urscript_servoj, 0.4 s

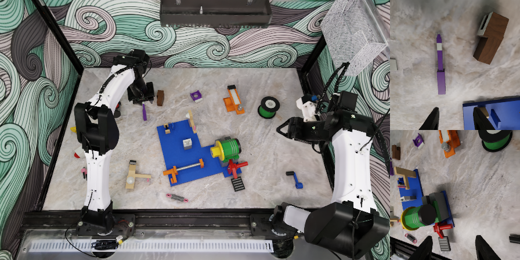R joints -19 73 69 -69 -31 -8, 270 -307 221, 42 41 -81, 0 -89 -45, 49. L joints -11 135 125 -74 2 -23, 472 200 98, 10 -5 -99, 19 -98 7, 41. Camera -90 0 890, 48 -1 -88, 0 -100 1
servoj([-0.3361, 1.2827, 1.2130, -1.2067, -0.5495, -0.1449]) # right
rq_move(120) # right
servoj([-0.1881, 2.3517, 2.1800, -1.2939, 0.0334, -0.4048]) # left
rq_move(144) # left

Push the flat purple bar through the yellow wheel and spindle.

rq_move(121) # right
servoj([-0.1645, 2.3828, 2.1314, -1.3518, 0.0110, -0.3920]) # left
rq_move(146) # left
